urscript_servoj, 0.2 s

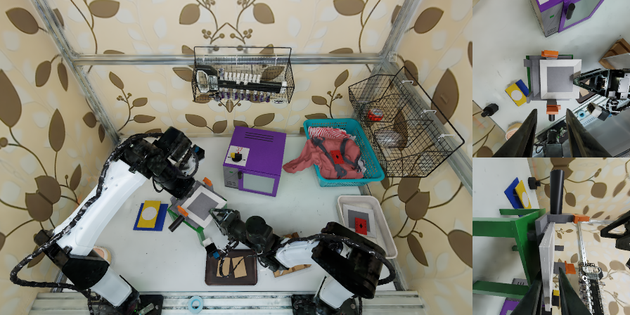R joints 55 91 27 58 2 -91, 247 44 160, 58 80 -10, 6 8 99, 20. L joints -35 93 109 -91 1 2, 268 120 275, 22 -17 -96, -60 -80 0, 40. Camera -123 -40 907, 63 1 -78, 0 -100 -1
servoj([0.9606, 1.5969, 0.4676, 1.0159, 0.0265, -1.5847]) # right
rq_move(201) # right
servoj([-0.6040, 1.6256, 1.9106, -1.5875, 0.0195, 0.0357]) # left
rq_move(147) # left

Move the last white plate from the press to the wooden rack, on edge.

rq_move(255) # right
